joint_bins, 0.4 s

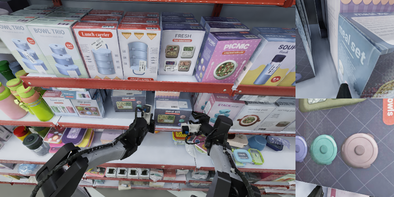R joints -21 79 44 10 -44 -101, 396 -257 404, 86 42 -30, 32 2 95, 58. L joints -41 92 48 31 -19 -8, 395 -40 404, 91 -36 -21, -36 -93 7, 0. Camera -62 -31 1005, 70 2 -72, 4 -100 2

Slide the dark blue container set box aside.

145 118 123 124 133 137 158 126 121 123 127 141 129 1
